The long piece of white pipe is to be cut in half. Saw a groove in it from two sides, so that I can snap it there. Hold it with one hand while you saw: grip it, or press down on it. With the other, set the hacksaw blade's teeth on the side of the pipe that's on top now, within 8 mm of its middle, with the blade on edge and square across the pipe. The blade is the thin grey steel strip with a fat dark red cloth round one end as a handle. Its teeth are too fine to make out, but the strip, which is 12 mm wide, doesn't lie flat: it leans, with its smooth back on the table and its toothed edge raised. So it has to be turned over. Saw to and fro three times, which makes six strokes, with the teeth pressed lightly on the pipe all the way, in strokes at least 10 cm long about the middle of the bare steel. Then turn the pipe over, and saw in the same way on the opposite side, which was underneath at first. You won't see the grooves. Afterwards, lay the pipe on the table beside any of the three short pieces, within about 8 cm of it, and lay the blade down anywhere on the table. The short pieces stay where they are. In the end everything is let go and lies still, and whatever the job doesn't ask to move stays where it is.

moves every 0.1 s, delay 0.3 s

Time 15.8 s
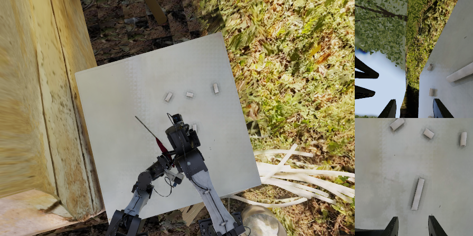C581 R508711267504587549594481527036 L496728252577500564515597482043

R522518495514509508500 L446413547488496457490
R520522492514508508500 L443416548486497453490
R520528489513508506500 L441428550481500449490
R520531487512508506500 L440441552478502445490
R518536485510507505500 L441466552473505443490
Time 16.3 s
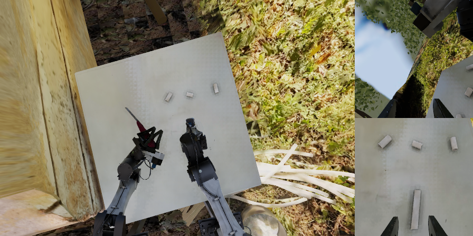C581 R515720268499575566598490514036 L474700273563474574558578478043

R516538483509506504500 L443482551472506443490
R513539482506505504500 L447498548471506443490
R510538481504504504500 L449506545472505444490
R509532483502504503500 L455513537475503449490
R507531484500503502500 L460516531479501454490
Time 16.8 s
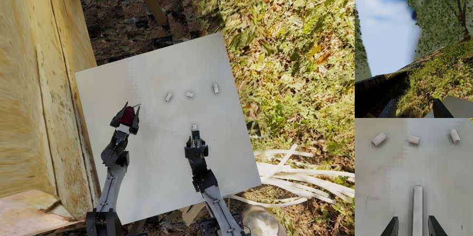C581 R518738262496563577600496508036 L455682293541461582591520464043

R505525488 L469512521485500465490
R503518491 L477508515490500474490
R502509496 L484502508495499484490
R502504499 L488499505498499491490
R503503499 L490498503499499495490
